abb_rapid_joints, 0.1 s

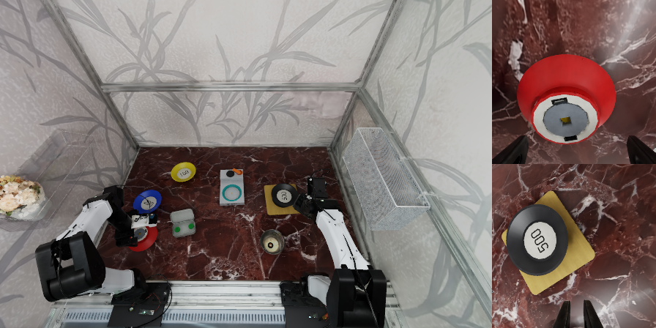R joints 0 70 48 -40 -1 33, 296 -310 123, 48 0 -88, -49 -83 -27, 15. L joints 20 82 50 -60 0 93, 203 379 65, -3 -1 -100, -96 -29 3, 89. Camera -107 -85 905, 63 1 -78, 1 -100 -1
T_ROB_R: MoveAbsJ [-0.5,69.9,48.2,-40.0,-0.6,32.6], vmax, fine, tool0;
T_ROB_R: g_MoveTo 14.5;
T_ROB_L: MoveAbsJ [19.7,81.9,50.4,-59.9,0.0,92.9], vmax, fine, tool0;
T_ROB_L: g_MoveTo 88.9;

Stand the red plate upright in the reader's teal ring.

T_ROB_R: g_MoveTo 14.7;
T_ROB_L: MoveAbsJ [18.9,84.7,47.9,-53.1,0.1,91.3], vmax, fine, tool0;
T_ROB_L: g_MoveTo 90.3;
